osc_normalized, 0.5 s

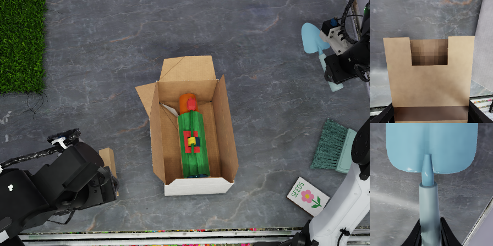R 428 -425 72, 16 3 -99, 34 -94 3, 26. L 141 138 96, 23 -28 -93, 19 -93 33, 80. Camera 0 -2 850, 36 -6 -93, -2 -100 5

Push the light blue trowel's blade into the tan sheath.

[0.033, 0.170, 0.105, -0.001, -0.251, 0.241, 1.00, 0.151, 0.031, 0.300, -0.358, -0.029, -0.064, 0.17]
